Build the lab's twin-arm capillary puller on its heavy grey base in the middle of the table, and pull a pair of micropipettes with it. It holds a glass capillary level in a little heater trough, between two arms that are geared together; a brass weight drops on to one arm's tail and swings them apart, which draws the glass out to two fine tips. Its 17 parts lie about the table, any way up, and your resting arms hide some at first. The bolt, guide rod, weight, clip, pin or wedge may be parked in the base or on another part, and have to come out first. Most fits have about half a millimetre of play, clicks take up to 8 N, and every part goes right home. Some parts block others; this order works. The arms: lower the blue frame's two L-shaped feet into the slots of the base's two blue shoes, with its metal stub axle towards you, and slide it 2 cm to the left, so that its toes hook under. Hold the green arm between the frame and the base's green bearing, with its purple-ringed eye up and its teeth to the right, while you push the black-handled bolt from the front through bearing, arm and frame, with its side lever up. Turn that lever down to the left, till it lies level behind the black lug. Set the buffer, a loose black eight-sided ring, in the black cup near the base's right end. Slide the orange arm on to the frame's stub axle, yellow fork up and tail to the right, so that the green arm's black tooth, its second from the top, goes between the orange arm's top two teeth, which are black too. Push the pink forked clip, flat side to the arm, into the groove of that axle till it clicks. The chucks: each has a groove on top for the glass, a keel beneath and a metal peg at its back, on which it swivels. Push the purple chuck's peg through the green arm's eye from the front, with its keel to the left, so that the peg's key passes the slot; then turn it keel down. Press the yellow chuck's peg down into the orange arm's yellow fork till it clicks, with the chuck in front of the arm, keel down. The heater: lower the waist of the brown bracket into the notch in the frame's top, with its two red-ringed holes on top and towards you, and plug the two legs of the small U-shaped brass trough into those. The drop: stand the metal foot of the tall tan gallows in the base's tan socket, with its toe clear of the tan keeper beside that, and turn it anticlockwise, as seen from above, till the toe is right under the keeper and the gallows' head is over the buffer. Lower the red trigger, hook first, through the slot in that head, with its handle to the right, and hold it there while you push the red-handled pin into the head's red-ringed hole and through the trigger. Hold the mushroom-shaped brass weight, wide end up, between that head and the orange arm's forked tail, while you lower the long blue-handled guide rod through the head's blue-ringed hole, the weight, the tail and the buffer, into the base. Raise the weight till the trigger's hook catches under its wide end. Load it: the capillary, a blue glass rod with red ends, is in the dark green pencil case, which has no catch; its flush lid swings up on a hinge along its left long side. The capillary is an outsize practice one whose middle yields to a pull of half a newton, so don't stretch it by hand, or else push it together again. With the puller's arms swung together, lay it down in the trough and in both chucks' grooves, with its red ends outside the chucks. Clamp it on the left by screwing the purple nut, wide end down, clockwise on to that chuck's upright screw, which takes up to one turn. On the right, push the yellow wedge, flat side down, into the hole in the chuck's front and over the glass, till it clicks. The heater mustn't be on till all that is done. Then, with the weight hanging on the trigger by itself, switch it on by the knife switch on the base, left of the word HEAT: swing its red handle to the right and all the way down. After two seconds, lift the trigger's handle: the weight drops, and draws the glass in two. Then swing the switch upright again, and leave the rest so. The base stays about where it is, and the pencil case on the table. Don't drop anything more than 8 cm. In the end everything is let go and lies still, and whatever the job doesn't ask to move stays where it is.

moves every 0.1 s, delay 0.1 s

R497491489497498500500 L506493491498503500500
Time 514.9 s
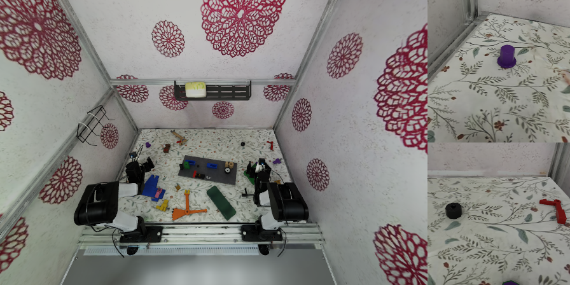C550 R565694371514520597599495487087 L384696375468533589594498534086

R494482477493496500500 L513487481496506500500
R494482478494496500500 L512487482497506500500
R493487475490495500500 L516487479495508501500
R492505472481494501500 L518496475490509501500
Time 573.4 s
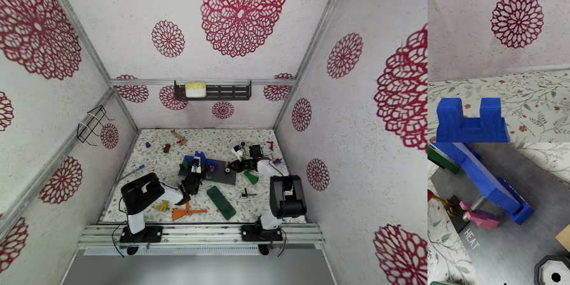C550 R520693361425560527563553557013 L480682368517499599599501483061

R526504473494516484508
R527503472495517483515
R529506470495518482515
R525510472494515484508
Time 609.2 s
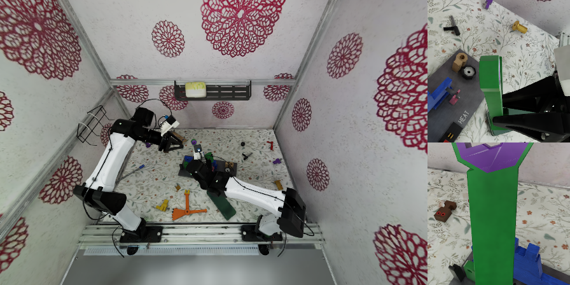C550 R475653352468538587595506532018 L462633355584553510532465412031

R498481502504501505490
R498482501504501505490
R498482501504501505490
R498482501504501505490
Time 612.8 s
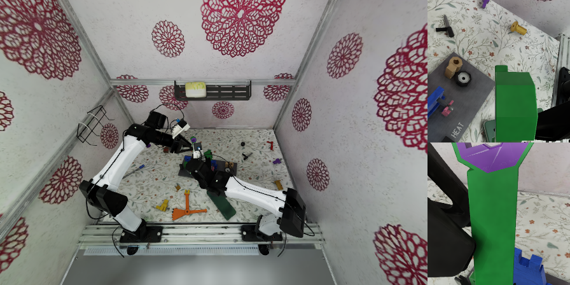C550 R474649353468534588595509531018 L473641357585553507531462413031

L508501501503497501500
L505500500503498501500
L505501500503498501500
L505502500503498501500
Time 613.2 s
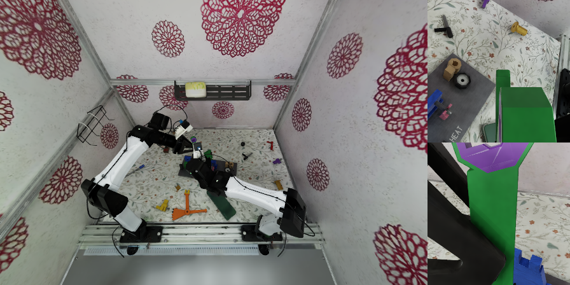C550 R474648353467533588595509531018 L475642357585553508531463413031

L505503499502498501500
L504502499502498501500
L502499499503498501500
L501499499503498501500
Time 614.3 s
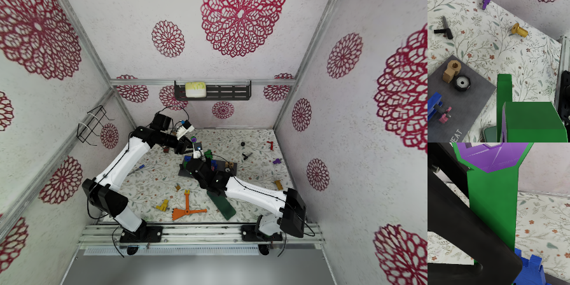C550 R474648353468533589595509531018 L477643357585552508531462413031

L499499498502498501500
L499498498502498501500
L499498498502498502500
L500498498502498502500
L500498498502498502500
L499498498502498501500
L499498498503498501500
L499498498502498502500
L500498498502498502500
L499498498502498501500
L499498498503498501500
L499498498502498501500
L500498498502499502500
L500498498502498502500
L500498498502498501500
L499498498502498501470
L499498498503498501470
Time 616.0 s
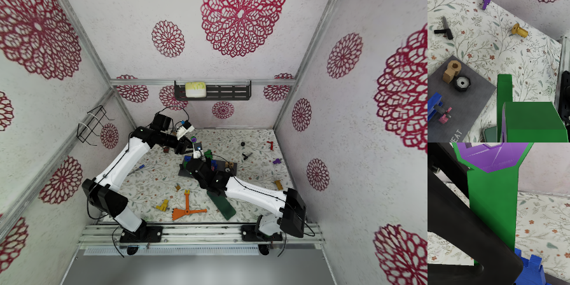C550 R475648353468534589595509531018 L478642356586551506529462412014

L498500502503497502487
L497501502502497502487
L497501502503497502487
L497501502503497502490
L497501502503497502490
L497501502503497502490
L497501502503497502490
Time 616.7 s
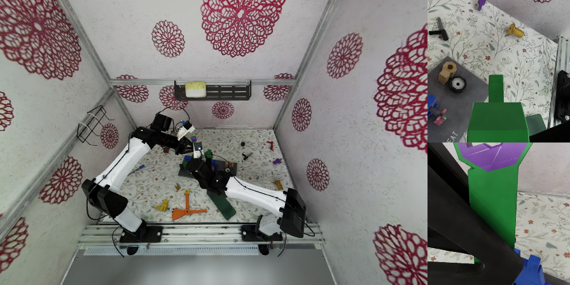C550 R475648353468534589595509531018 L478642356585551507530462412014

L497501502502497502490
L498501503502498502490
L499501503
L499501503
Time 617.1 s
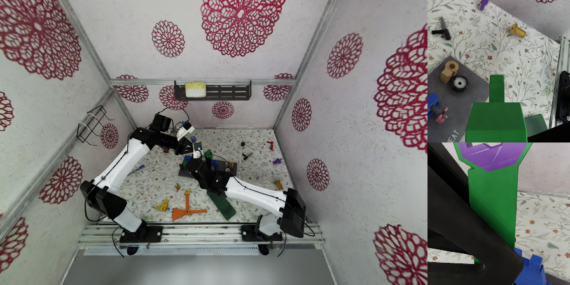C550 R474648352467533588595509531018 L478642356585552508531463413014

L499501503
L499501503
L499501503
L499501502
L499501502
L499500502
L499501502
L499501502
L499501502
L499500502
L499501502
L499500502
L499501502
L499501502
L499501502
L499501502
L499501502
R500500500500500500514 L499500502
R500500500500500500512 L499500502
R500500500500500500510 L500500502
R502503500 L503497498
R502506499 L504495496499503497490
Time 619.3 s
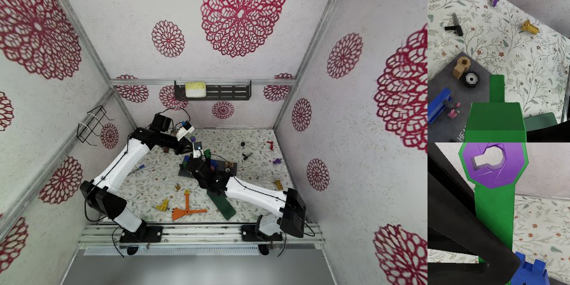C550 R474647353467531589594511532029 L476644358582556513536467413014

R502506499 L505494494498504496490
R502506499 L505494494498504495490
R502506499 L505494494498504495490
R502506499 L505494494498504495490
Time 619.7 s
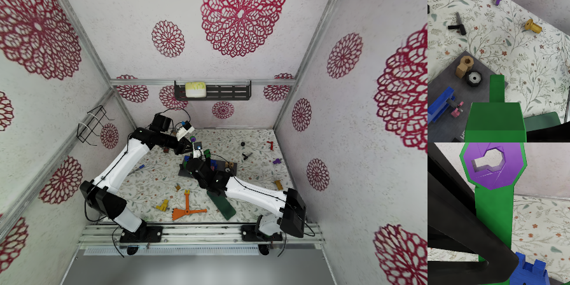C550 R474647353467531589594511532029 L476644358581556514537468413014

R502506499 L505494493498504495490
R502506499 L505494493497504495490
R502506499 L505494493497504495490
R502506499 L505494493497504495490
R502506499 L505494493497504495490
R502506499 L505494493497504495490
R502506499 L505494493497504495490
R502505500 L505494494498503496490
R501504500 L504495495498503497490
R501503500 L503497497499502498490
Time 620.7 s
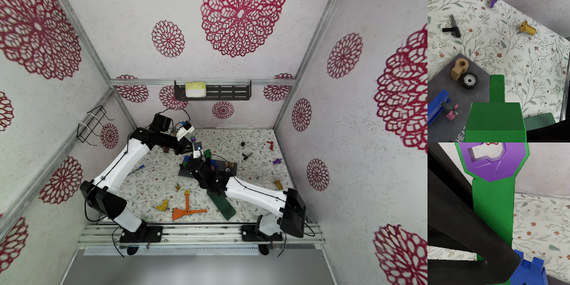C550 R474647353467533589594510532029 L477643357583554512534466412014

R501503500 L502497498
R501503500 L502498498
R500503499 L502498498
R500503499 L502498499
R500503499 L502498498
R501503500 L502498499
R501503500 L502498499
R501503500 L502498499
R500503499 L502498499
R500502499 L502498498
R501502500 L501498499
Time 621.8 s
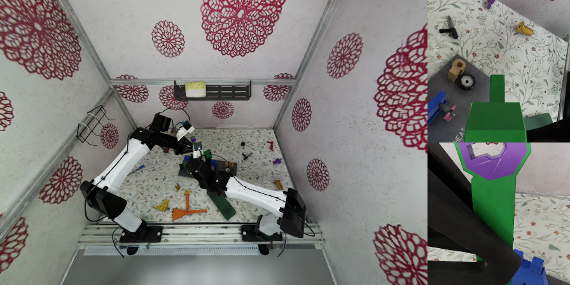C550 R474648352467533589594509532029 L477643357584554511533465412014

R501502500 L501499499
R501502500
R504499489 L497502503
R508495480 L492505507
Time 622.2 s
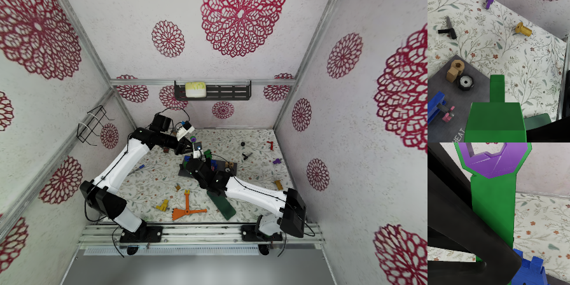C550 R474648352467533589594509532029 L477643357584553510533465412014

R512492471 L489509510
R515493468 L488512511
R523504482498507497500 L487515510
R529516497496512495500 L486516509499503501490
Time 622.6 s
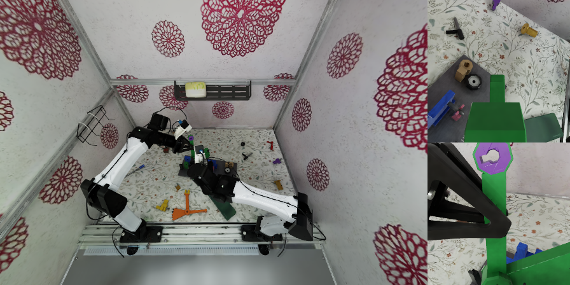C550 R476641343464531588593512534029 L474644360584553512534466412014

R535528512495518494500 L482520509499503501490
R537534520494521494500 L480522509499504501490
R535532522495520495500 L483519506500504501490
R534535522495520494500 L478522504500505501490
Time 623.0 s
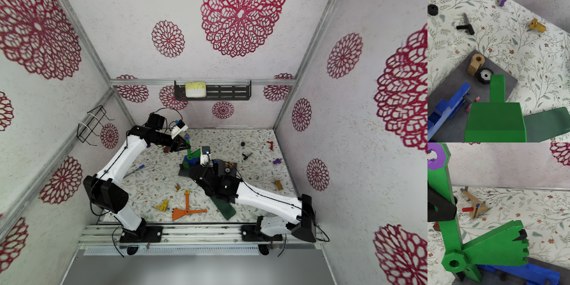C550 R485644345476535591597513521029 L467648365584553512534468412014

R531538521494519494500 L473526502500506501490
R531540522494519493500 L468529502500507501490
R532541522494520493500 L465532494500509502490
R533541521494519494500 L466531485501511502490
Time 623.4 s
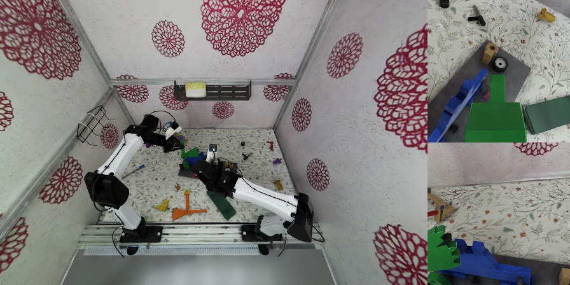C550 R494651353494540592599512501029 L456655369583554512531472409014

R533541520494519494500 L466529478502513502490
R527533514496515494500 L476521479501511501490
R527534515496515494500 L485519478502514501490
R530537517495517494500 L492519475503516502490
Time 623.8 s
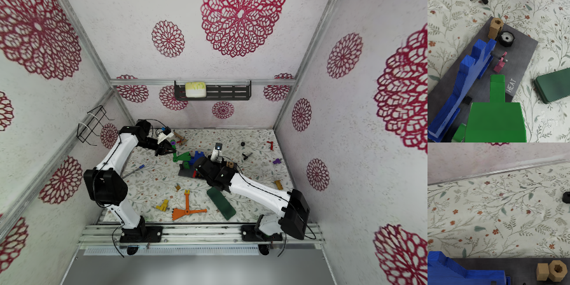C550 R501658358506543590599511488029 L447661367582556509525478406014

R534541520495519493500 L493520474503517503490
R535544520494519493500 L498521480503517503490
R535544518494519493500 L504522487503517504490
R536543517495519494500 L508523493503516505490
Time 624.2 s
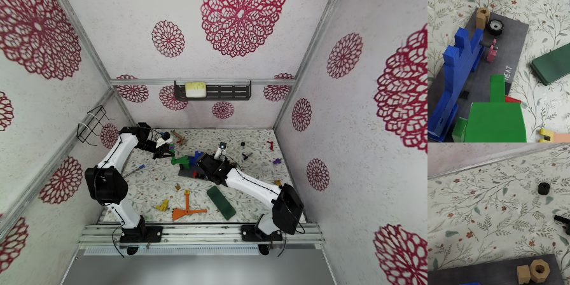C550 R508666365521547586595509471029 L445665364582557502511488401014

R536544517494519494500 L514521504504515506490
R535544517495519494500 L520517512505515505490
R536544516494519493500 L523517519505514505490
R527532511496514494500 L515515511502510505490
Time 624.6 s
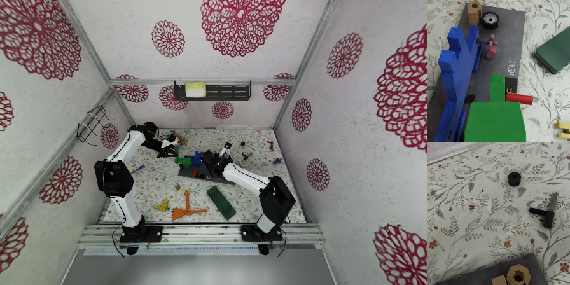C550 R518678372536551578589506455029 L450670368580560495497497400014

R526529511497514494500 L511514507500507505490
R526528513498515495500 L509511505499505504490
R530534517497517495500 L510510509499505504490
R526530511496513494500 L507511504497504504490
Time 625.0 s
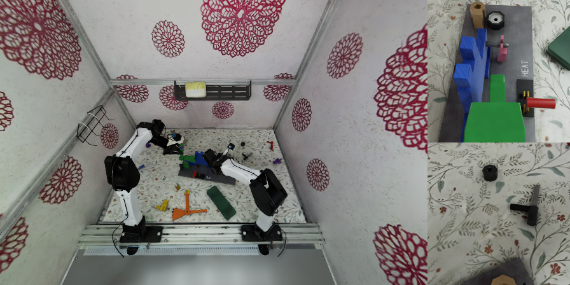C550 R524687376547554570582503443029 L455672374578562493489503401014

R526530510496513494500 L507512501496504504490
R525528509497513494500 L506511497495503504490
R526530512497513494500 L505509498496503504490
R524527506496511493500 L503508496495502504490
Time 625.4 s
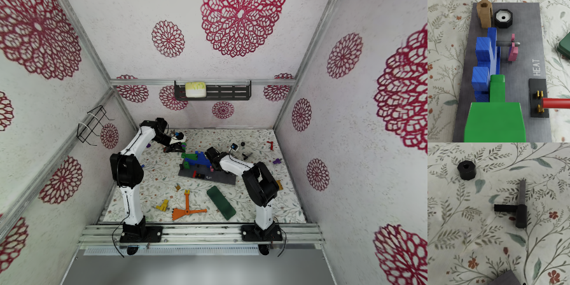C550 R531696382556555561573501432029 L457674379578563493486506401014

R521523503496509493500 L504509497495502504490
R517518503497508494500 L504509498495503503490
R517518503497508494500 L505510499496503503490
R518518502496507493500 L504509500497503503490
